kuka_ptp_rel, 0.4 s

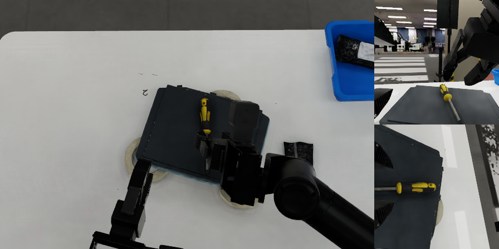R joints -29 -25 52 -106 -92 27 -64, 463 0 152, 58 22 -79, 2 -97 -26, 46. L joints -25 60 -92 -136 -37 68 25, 380 143 204, 95 -25 -20, -20 5 -98, 65. Camera 138 58 1154, 33 0 -94, 0 -100 0

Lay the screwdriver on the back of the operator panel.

R: PTP_REL {A1 0.61, A2 -2.21, A3 -4.45, A4 -4.99, A5 -3.84, A6 3.28, A7 -3.66}
R: GRIP(60.1)
L: GRIP(66.3)
